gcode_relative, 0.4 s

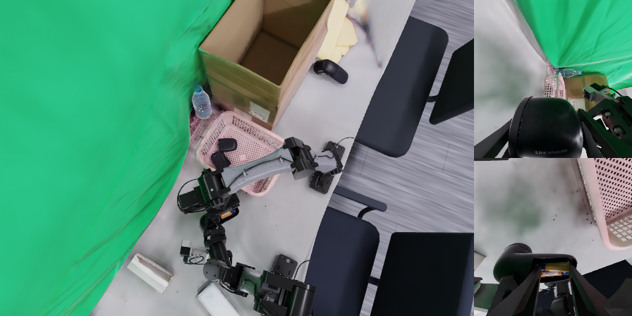R 267 84 135, -15 5 -99, -60 -80 5, 44. L 298 145 103, 69 -69 -21, 3 -26 97, 76. Camera 171 189 1200, 12 -25 -96, -90 -44 0

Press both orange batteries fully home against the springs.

T1 G91 G1 X-8.6 Y-10.1 Z9.3 A5.8 B-3.8 C-1.1 S44.2
T2 G91 G1 X0.3 Y0.3 Z0.9 A-0.1 B0.0 C-0.6 S34.9
